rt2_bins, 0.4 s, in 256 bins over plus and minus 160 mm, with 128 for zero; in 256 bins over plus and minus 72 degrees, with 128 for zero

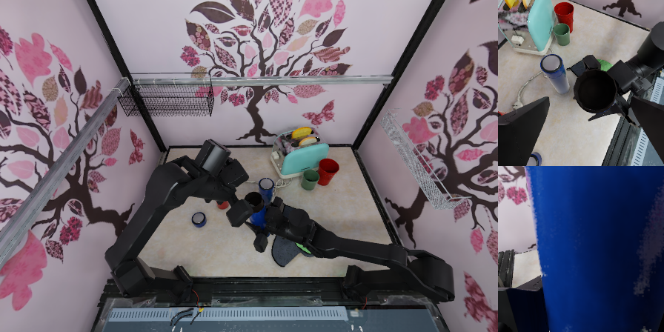R 197 52 223, 45 87 -19, 89 -46 0, 51. L 189 73 378, 29 -57 -77, -88 -47 1, 82. Camera -113 51 881, 63 0 -77, -1 -100 -1

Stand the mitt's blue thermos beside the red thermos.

0 128 128 128 128 128 128 127 130 119 114 128 128 128 4
